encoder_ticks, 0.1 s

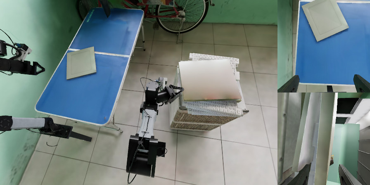R joints 1 68 27 19 61 -71, 294 -451 189, 47 -87 -18, 9 -15 98, 53. L joints 12 76 98 -84 7 10, 274 348 306, 48 -2 -88, 0 -100 2, 92. Camera -53 -341 864, 42 15 -90, 17 -98 -9
2060,2816,2359,2263,2742,1235,53,2182,2918,3167,1094,2126,2164,92

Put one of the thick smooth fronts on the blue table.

1995,2867,2387,2327,2666,1184,53,2182,2918,3167,1094,2126,2164,92
